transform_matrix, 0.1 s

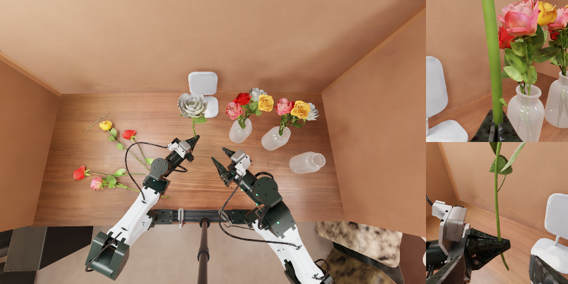R 249 -55 416, 70 69 -18, 68 -72 -13, 50. L 337 28 306, 72 -69 3, -69 -72 0, 4. Camera 149 -7 998, 24 -4 -97, 1 -100 4
right matrix: 0.224 0.677 0.701 0.249 0.034 -0.725 0.688 -0.055 0.974 -0.130 -0.185 0.416; gripper: 0.050
left matrix: -0.020 -0.693 0.721 0.337 0.017 -0.721 -0.692 0.028 1.000 -0.001 0.026 0.306; gripper: 0.004

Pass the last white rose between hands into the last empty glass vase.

right matrix: 0.214 0.678 0.703 0.252 0.029 -0.724 0.689 -0.052 0.976 -0.127 -0.175 0.415
left gripper: 0.000
